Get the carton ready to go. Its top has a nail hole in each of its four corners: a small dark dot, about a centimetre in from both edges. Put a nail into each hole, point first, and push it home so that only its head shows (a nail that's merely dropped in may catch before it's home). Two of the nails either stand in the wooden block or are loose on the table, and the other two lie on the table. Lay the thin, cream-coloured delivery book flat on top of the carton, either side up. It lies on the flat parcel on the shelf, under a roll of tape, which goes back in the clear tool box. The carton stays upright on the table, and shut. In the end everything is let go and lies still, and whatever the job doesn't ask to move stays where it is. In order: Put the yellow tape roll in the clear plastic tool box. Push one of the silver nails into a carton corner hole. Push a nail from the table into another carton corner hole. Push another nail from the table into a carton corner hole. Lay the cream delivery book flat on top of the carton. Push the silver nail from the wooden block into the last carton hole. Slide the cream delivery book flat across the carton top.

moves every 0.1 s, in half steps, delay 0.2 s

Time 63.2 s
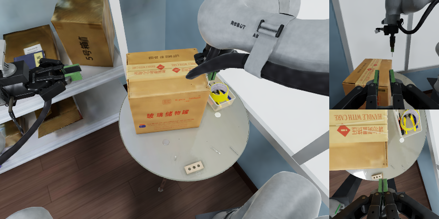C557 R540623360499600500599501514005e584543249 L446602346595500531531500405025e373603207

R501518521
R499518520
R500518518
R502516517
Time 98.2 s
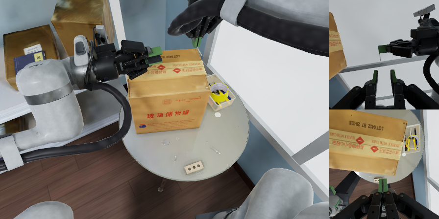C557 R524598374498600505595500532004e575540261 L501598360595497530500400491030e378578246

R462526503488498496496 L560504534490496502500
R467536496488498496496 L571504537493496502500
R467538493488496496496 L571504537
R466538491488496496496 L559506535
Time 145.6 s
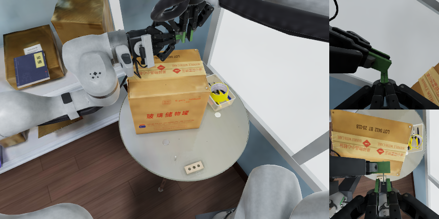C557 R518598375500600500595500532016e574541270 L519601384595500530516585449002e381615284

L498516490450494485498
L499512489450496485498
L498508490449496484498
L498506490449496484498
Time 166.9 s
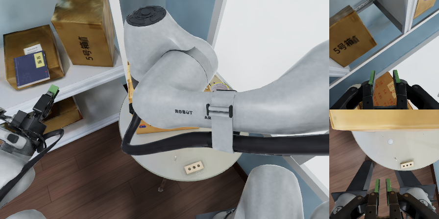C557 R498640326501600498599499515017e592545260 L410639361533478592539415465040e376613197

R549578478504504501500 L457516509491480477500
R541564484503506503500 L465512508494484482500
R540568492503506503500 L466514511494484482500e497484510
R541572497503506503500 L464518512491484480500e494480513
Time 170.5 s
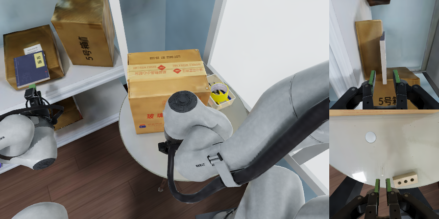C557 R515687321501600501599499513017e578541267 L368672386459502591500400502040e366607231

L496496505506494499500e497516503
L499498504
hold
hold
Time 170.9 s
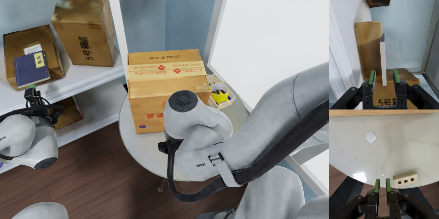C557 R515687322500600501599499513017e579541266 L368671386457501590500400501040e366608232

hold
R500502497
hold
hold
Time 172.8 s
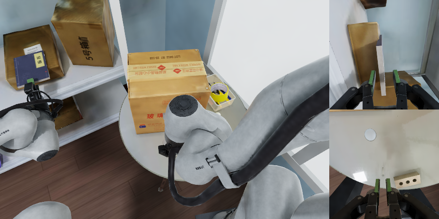C557 R515691320500600500599500513017e575541269 L364670394456497590504400499040e366611238

R498516506 L488510534498502490500
R497514507 L492510529498502490500
R495518506 L494508526498502490500
R498522506 L497508523498502490500
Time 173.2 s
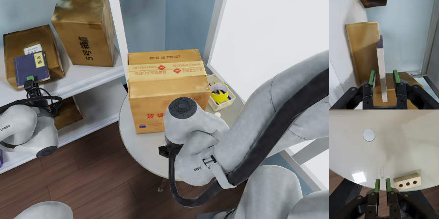C557 R516692320501600501599499513017e571540270 L362671397456497590504400499040e366611241

R498522506 L498506522498502490500
R499518507 L499506517498502490500
R501514508 L499506517498502490500
R501512508 L500506516498502490500
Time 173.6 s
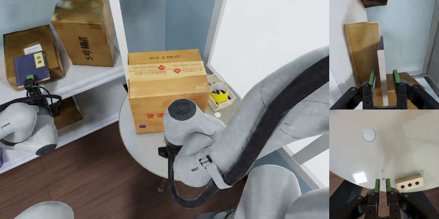C557 R515694320501600501599499512017e569540271 L361671398456498590504400499040e366612243

R500510510 L501504514498502490500
R500508510 L501504514499502489500
R500506510e488502511 L501504514500502490500
R500506510 L501502511501502493460
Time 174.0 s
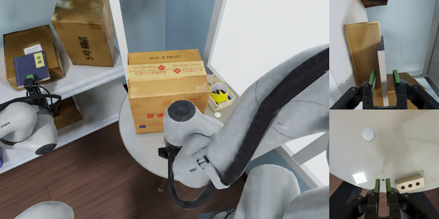C557 R515695320501600500599499512017e567540272 L361672399456499590503400500040e366612243

R500504510 L501502508499500494460
R498502512 L501500506500500497463
R500502510 L500500503500500500473
R499502507 L500500500500500500483
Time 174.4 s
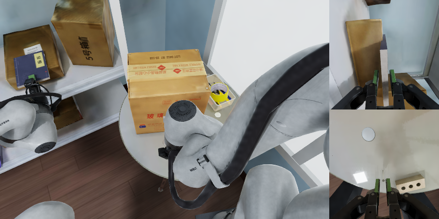C557 R515696320500600500599500512017e566540273 L361672400457500590500400500018e366612244

R499500504 L500500497500500500488
L500500497500500500488
L500500497500500500488
hold
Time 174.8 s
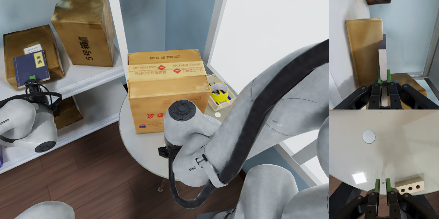C557 R515696321500600501599499513017e565540273 L361672401457500590499400500012e366612244

hold
hold
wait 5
R501500498497500500484
R501500498497500500484
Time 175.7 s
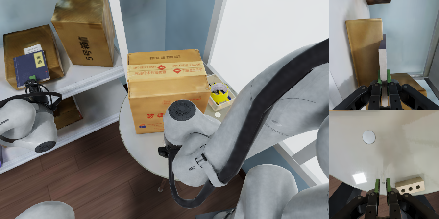C557 R515696321500600501599500513017e565540273 L361672401457500590499400500012e366612244

R501500498500500500487
hold
hold
hold
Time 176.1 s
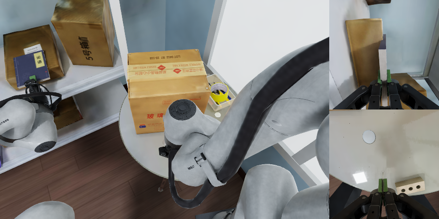C557 R515696321500600500599500513005e565540273 L361672400457500590499400500012e366612244

hold
hold
hold
hold
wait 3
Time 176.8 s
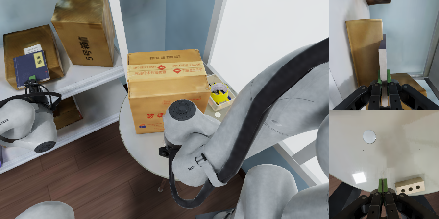C557 R515696321500600501599500514005e565540273 L361672400457500590499400500012e366612244

hold
hold
R501478498 L506480489
R500456500 L513458477
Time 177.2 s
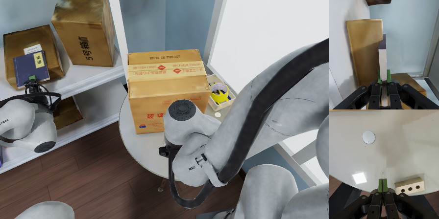C557 R515696321500600501599499513005e567540273 L361672400457500590499400500012e366612243

R499434502 L524444455499508502490
R493418505 L532436438499516504490
R492410504 L538432425498522506490
R490428500498500506496 L531444440499518507490
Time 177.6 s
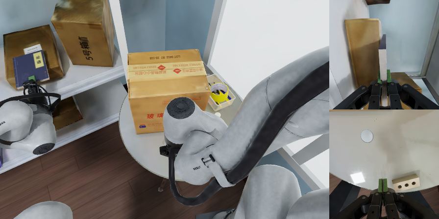C557 R516690321503600501599497513005e575541269 L364668396459501591497400499012e366611237

R481410498 L547434427501524506490
R473390499 L563426417501532506490
R462384500 L566424425501536506490
R453386501 L557432436499536504490
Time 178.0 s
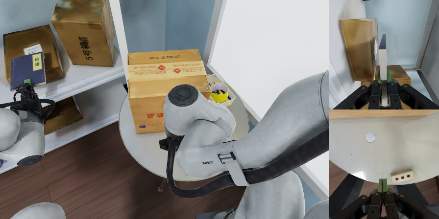C557 R516678322503600501599497513005e590545263 L368660385469500595498400500012e368605224

R450396495498500506496 L550444451497534503490
R448406494496500505496 L546458473497536503490
R442410492495498503496 L541468487499538502490
R442412492493498502496 L535474495500538500490
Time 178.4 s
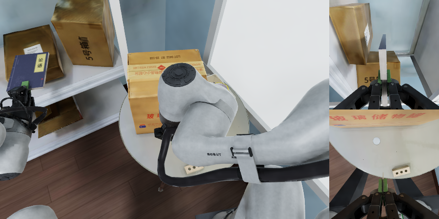C557 R511661325501600504599498512005e599548258 L375651375486500599499400500012e371601213

R437414498493498502496 L527474501501538498490
R435416504492498501496 L519472505503536497490
R434418508492498501496 L513472506504534495490e489596486
R432424517492498501496 L513470506505532494490e494560488
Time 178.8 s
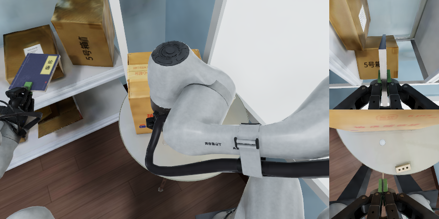C557 R505648326500600504599499512005e600549259 L381648372508502600502400502012e372603209

R429430524493498499496 L518468507503532493490
R426434530493496497496e416462530 L529468503501536493490
R422442539493496497496e402458531 L540466499499538494490
R420448548493494497496 L547472497497542497490
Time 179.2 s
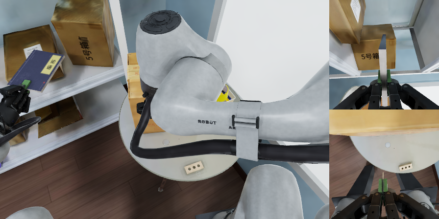C557 R499635330498600504599501510005e597548261 L380645373523499597501400499012e372607207

R419454552493492497496 L549484494493544499490
R418458557494492495496 L546490494490544500490
R417460561493492497496 L541490497489544501490
R416462566493492497496 L534488502490544502490
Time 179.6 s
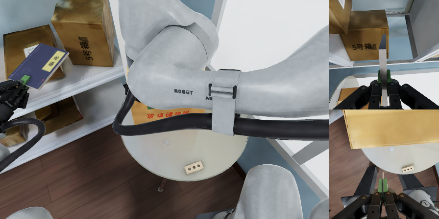C557 R491626338499600504600501509005e588544264 L385639372540496591499400496012e374598208

R413482569493492497496 L535484505490548502490
R414498567494492495496 L535482508493550502490
R423512553495492496496 L528484510493542502490
R438516532495490496496 L528480510493546502490
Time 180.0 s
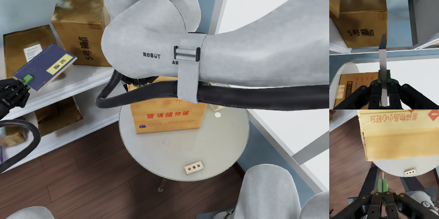C557 R484620348498600503600501509005e576541268 L390636370558497581499400497012e376588213

R449514515497490497496 L532476508494550501490
R458510504496492499496 L532472505494554501490
R463506498496492502496 L528474507493550502490
R465506495495492503496 L524476509493544502490
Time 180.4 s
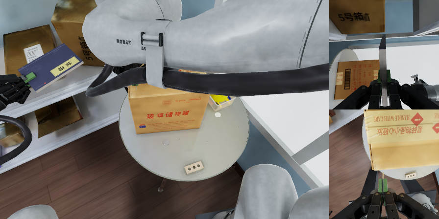C557 R481621353501600503600498509005e568540270 L394633369575497567499400497012e375586220

R467506493495492503496 L515482510493532502490
R471508494497492500496 L512482507494528501490
R480508499 L513482503494528501490
R489506501 L514480501494530501490
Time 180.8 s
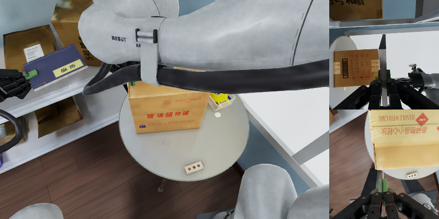C557 R478621352500600502599500512005e566540270 L397631370584498554500400498012e373586228

R496502502 L515478504494530501490
L515480507494528501490
L511484509496520499490
L508486509496514499490
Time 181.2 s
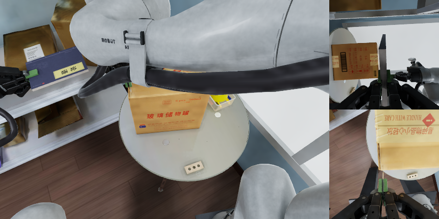C557 R476622352501600502599499514005e563540271 L398629369590499544500400498012e373586232

L505488507496510499490
L503490505496510499490
L503490505497510497490
L503488505497508497490
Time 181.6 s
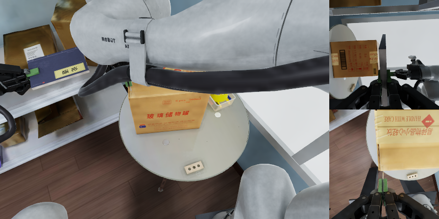C557 R476622353501600502599499513005e563540271 L399629369591500542500400499012e373587235

L504490508498506499490
L502494507
L502496504
R503502497 L500500500
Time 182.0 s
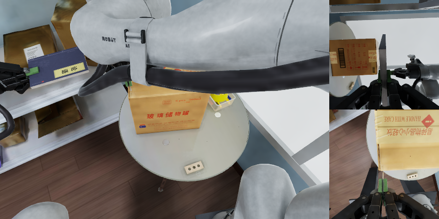C557 R476622353501600502599499513005e563540271 L399628370592500539500400500012e372587236

R503504497
R501504498 L498500496
hold
hold
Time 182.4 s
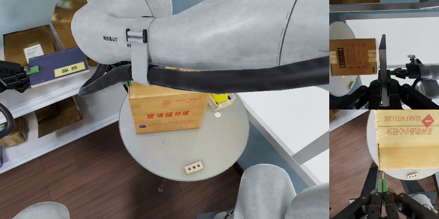C557 R477622352500600501599499514005e564540271 L399628370592500538500400500012e372587237

hold
hold
hold
hold
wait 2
